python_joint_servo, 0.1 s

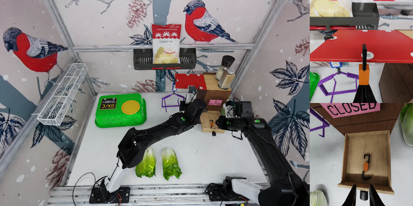R joints -3 66 63 -51 -11 9, 303 -289 207, 57 16 -80, -6 -97 -23, 21. L joints -58 123 110 0 -53 -12, 428 -121 295, 99 -7 -15, -7 -100 1, 3. Camera -130 67 884, 66 0 -75, -2 -100 -1
right.servo_j([-0.052, 1.155, 1.099, -0.893, -0.190, 0.152])
right.gripper.move(0.021)
left.servo_j([-1.008, 2.149, 1.912, -0.007, -0.924, -0.216])
left.gripper.move(0.003)

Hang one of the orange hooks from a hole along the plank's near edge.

right.gripper.move(0.020)
left.servo_j([-0.998, 2.177, 1.945, -0.019, -0.897, -0.201])
left.gripper.move(0.000)
